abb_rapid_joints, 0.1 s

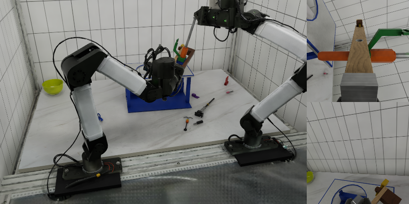R joints 44 57 77 -26 27 13, 275 -150 458, 96 28 -9, 26 -95 -19, 11. L joints -75 83 42 41 -45 -75, 218 -58 264, 86 -50 0, -13 -23 97, 24. Camera -759 259 685, 85 -19 -49, -22 -98 0
T_ROB_R: MoveAbsJ [43.9,56.5,77.4,-26.3,27.2,13.1], vmax, fine, tool0;
T_ROB_R: g_MoveTo 10.7;
T_ROB_L: MoveAbsJ [-74.9,83.2,42.0,41.4,-45.5,-74.5], vmax, fine, tool0;
T_ROB_L: g_MoveTo 23.9;

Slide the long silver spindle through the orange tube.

T_ROB_R: MoveAbsJ [44.3,56.0,75.2,-24.3,27.6,13.0], vmax, fine, tool0;
T_ROB_R: g_MoveTo 0.0;
T_ROB_L: g_MoveTo 0.0;
